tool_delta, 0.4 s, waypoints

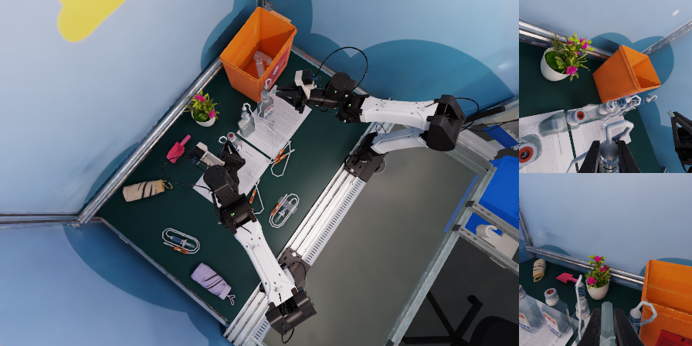R 67 661 393, -98 4 18, 18 0 98, 10. L -102 659 207, -10 39 92, 60 -71 37, 17. Camera 941, 0 98 18, 100 0 0

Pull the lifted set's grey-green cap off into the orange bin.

R509552530498499500495 L499495522497506522483
